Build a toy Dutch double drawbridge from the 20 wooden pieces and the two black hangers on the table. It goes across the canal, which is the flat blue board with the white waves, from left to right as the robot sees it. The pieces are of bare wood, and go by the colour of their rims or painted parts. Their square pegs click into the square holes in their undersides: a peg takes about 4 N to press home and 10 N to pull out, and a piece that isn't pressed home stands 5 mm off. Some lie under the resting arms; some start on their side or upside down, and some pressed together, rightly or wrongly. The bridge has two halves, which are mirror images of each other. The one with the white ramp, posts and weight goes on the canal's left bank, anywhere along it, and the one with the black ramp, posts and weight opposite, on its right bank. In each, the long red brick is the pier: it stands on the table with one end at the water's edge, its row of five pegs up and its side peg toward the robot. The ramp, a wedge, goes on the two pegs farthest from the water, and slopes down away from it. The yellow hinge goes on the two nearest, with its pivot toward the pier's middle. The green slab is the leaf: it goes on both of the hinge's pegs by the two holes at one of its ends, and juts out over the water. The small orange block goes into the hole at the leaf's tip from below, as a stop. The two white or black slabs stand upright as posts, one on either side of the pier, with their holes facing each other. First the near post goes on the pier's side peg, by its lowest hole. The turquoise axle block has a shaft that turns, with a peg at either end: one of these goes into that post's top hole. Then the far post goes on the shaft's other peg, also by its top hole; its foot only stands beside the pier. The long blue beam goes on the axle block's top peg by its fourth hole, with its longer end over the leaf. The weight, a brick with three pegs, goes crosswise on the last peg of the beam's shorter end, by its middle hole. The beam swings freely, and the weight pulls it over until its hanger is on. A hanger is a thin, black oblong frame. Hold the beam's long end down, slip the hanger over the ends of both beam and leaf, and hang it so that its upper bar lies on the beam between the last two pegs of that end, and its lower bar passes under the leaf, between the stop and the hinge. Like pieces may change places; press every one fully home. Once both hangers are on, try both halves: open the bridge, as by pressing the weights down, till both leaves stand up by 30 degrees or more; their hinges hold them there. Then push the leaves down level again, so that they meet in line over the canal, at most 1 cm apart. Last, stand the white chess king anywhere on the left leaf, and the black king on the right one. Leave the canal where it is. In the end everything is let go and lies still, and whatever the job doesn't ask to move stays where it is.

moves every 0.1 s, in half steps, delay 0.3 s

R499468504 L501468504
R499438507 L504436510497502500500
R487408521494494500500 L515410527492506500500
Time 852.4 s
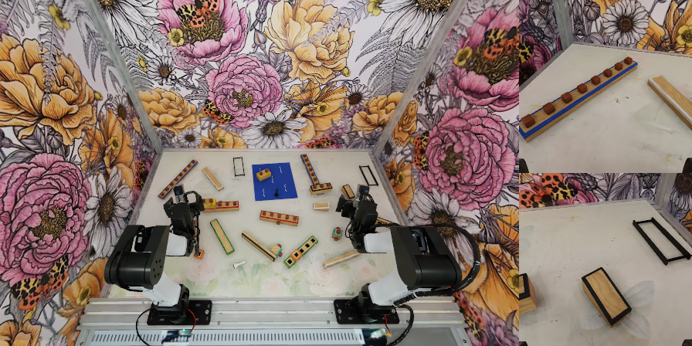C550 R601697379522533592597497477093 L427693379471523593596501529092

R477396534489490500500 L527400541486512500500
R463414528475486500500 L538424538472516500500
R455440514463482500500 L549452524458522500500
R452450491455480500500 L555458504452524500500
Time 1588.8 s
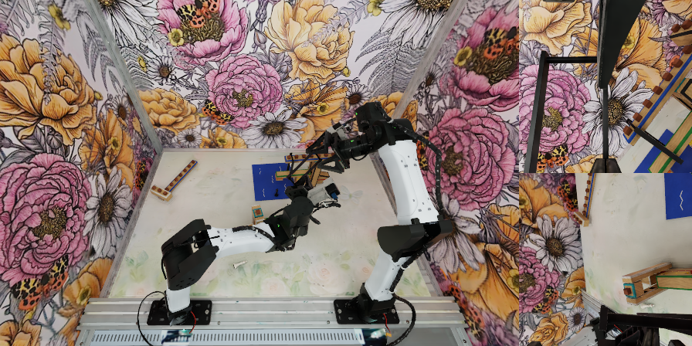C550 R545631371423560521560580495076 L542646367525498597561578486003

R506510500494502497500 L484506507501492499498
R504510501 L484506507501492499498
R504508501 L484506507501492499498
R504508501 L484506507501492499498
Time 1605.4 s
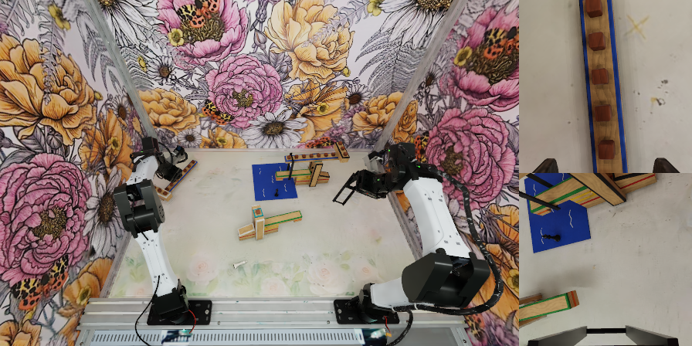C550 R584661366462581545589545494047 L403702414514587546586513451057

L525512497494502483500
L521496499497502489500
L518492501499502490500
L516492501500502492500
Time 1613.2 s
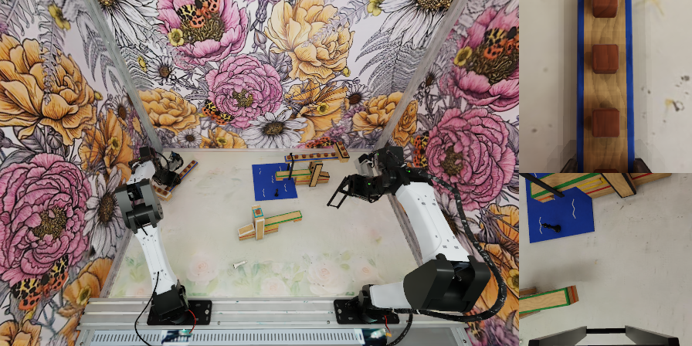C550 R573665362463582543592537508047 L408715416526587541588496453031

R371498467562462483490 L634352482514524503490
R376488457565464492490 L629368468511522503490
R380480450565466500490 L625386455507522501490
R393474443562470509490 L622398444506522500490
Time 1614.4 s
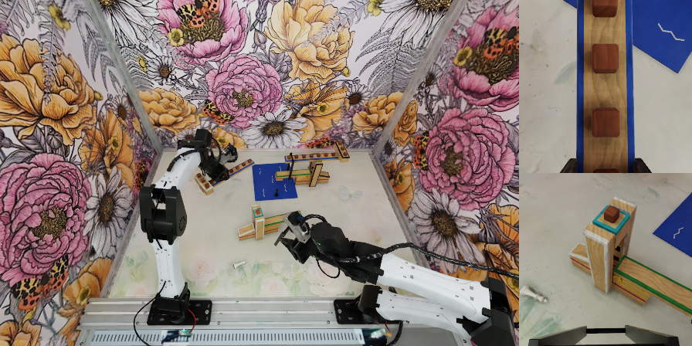C550 R524673328438553557568500574047 L474684396540588526558497419031

R491480508507504507490 L582420381507526499490
R491480508507502507490 L572424374507526496490
R491480508507502507490 L567428371507526496490
R491480508507502507490 L551438379506524497490
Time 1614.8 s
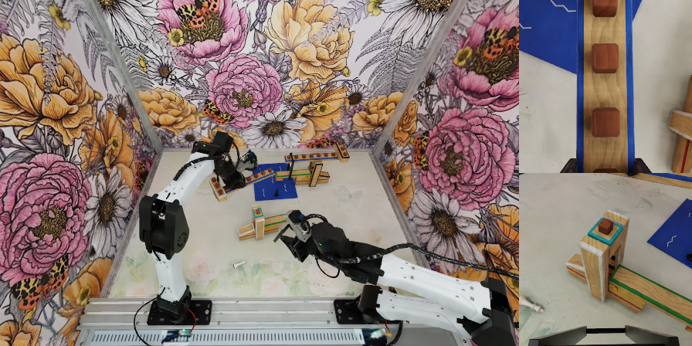C550 R524672329438551559569499572047 L491676378544588519544497410031

R490482507506502506490 L541448388506520497490
R491482506506502506490 L521472422506512497490
R491482506506502506490 L506494449504506499490
R491482506506502506490 L499494479506500497490
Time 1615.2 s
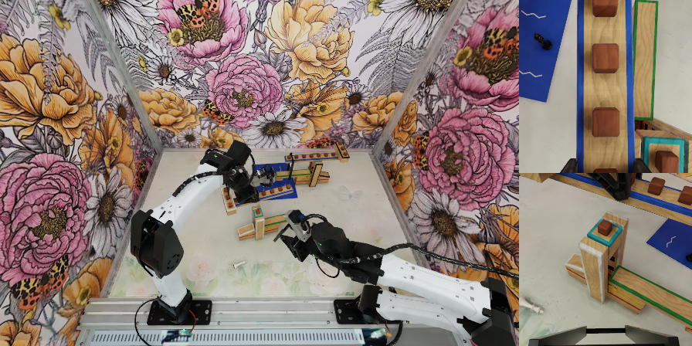C550 R524671329438551560569499572047 L503670358547588512528498404031

R491482508506502506490 L497482500509498494490
R491482508506502506490 L500466508513498493490
R493482507506502506490 L497468506510498493490
R491484506506502506490 L499466504510498493490
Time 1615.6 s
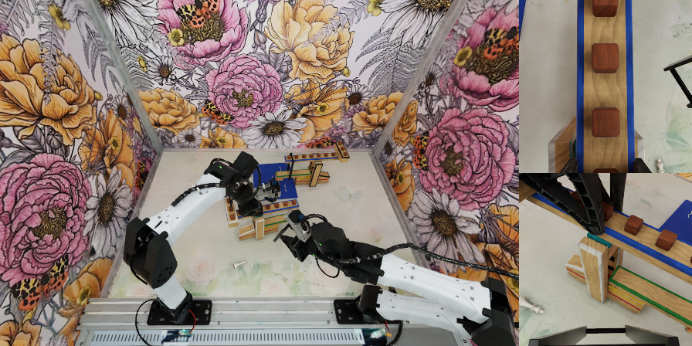C550 R524671329438551560569499572047 L504673351546589507524496403031

R491484506506502506490 L499468504510498493490
R491484506506502506490 L499466504510498493490
R493486504504500504490 L499468504510498493490
R493486504504500504490 L499466504510498493490
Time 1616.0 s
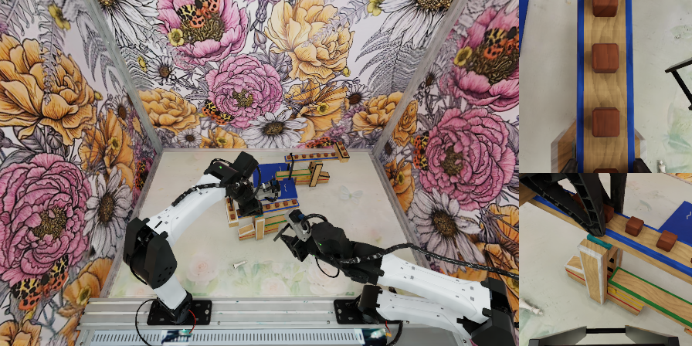C550 R524671330438550560570499572047 L504673351546589507524496403031

R493488504 L499468504510498493490
R492488503 L499468504510498493490
R492488503 L499468504510498493490
R492486503 L499468504509498494490
R493486504 L499468504509498494490
R493486504 L499468504509498494490
R492486503 L500470503509498494490
R492488503 L500470503509498494490
R492486503 L499470504509498494490
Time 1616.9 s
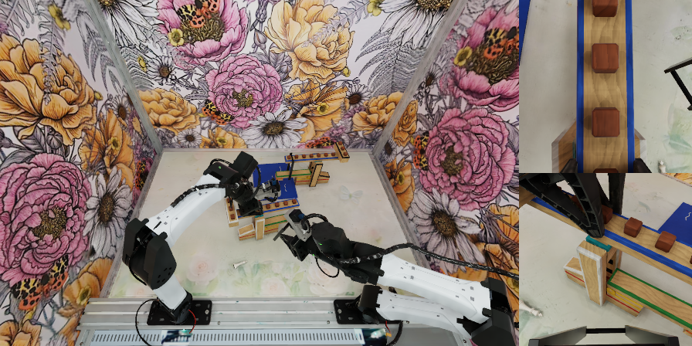C550 R524671330438550561570499572047 L504673351546588508524496403031

R493486504 L499472504509498494490
R493488504 L499472504509498494490
R493486504 L500472503509498494490
R492486503 L500474503507498496490
R492488503 L499474504507498496490
R492486503 L499476504507498496490
R492488503 L499476504507498496490
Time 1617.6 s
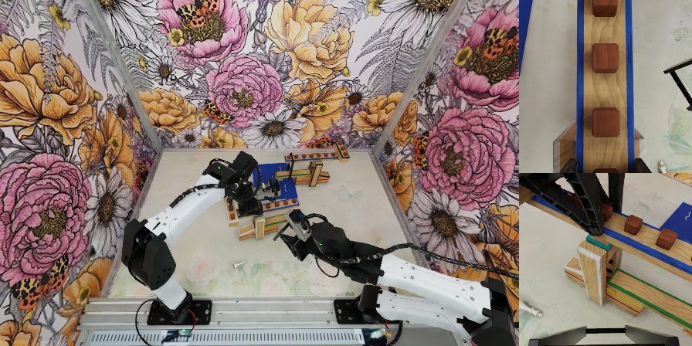C550 R524671330438550561570499572047 L504672351547588509524497403031

R492486503 L499482504506498497490
R493488504 L497488506506498500490
R493488504 L496492507
R492488503 L496498507503498503490
R492486503 L496496507
R492486503 L499494507
R493486504 L500494506
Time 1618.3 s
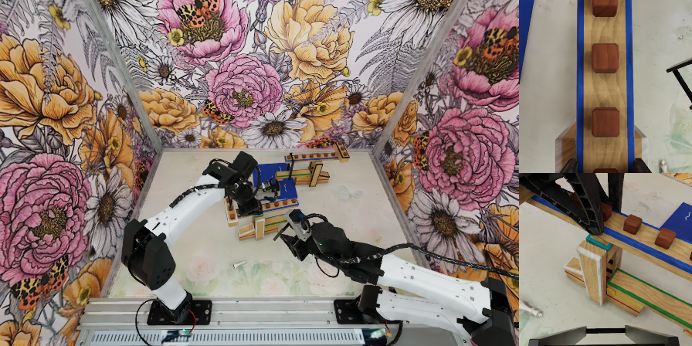C550 R524671330438550561570499572047 L504673351545589509525497403031

R493488504 L500494506
R492486503 L500492506
R492486503 L500492506
R492488503 L500492506
R493488504 L500494506
R493486504 L500492506
R493486504 L500492506
R492486503 L500492506
R492486503 L500492506
R492488503 L501492504
R492486503 L501492504
R492486503 L501492504
R493486504 L501492504
R493488504 L501492504
R493486504 L501492504
R492486503 L500494503
R492486503
R492486503
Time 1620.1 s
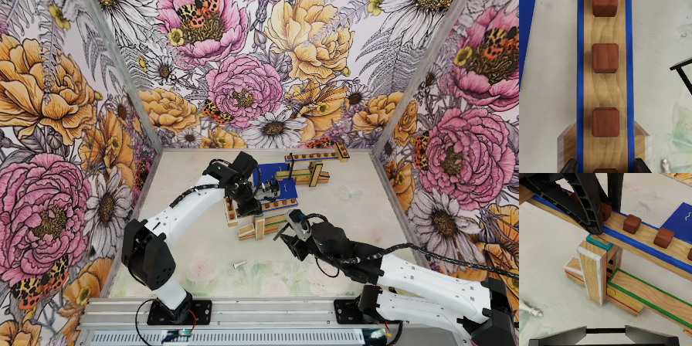C550 R524671330438550561570499572047 L504673352545589510525498403031

R493486504
R493488504
R492486503
R492486503
R492488503
R493486504 L500504500
R493486504 L500508500
R492486503 L500510500499502501490
R492486503 L500514500
R492486503 L500516500497502503490
R493486504 L500516500
R493488504 L500514500
R493486504 L499512499
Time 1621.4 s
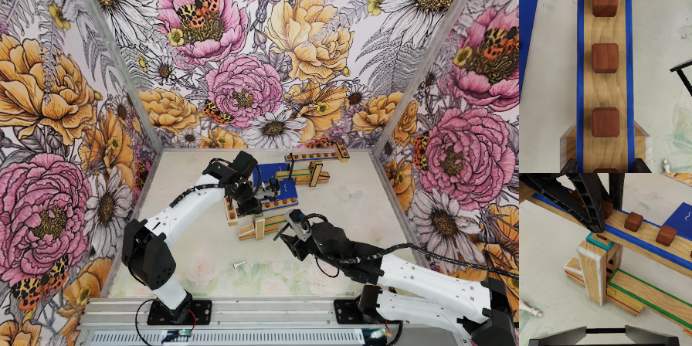C550 R524671330438550561570499572047 L504673352545589510525498403031

R492488503 L499510499
R492486503 L499510499
R492486503 L499510499
R492488503 L499510499
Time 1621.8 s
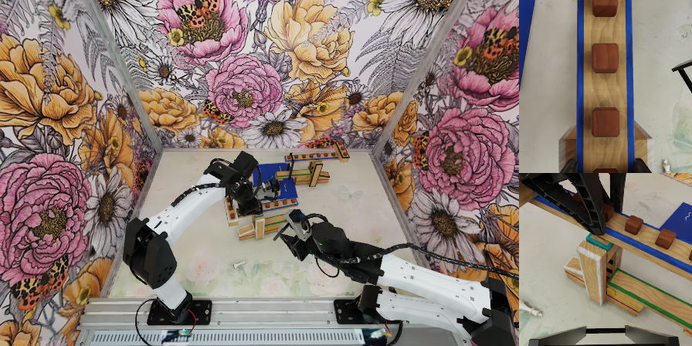C550 R524671330438550561570499572047 L504673352544589510525498403031

R492486503 L499508499
R493486504 L499508499
R493488504 L500506500
R493488504 L500506500
R492488503 L500504500
R492486503 L500504500
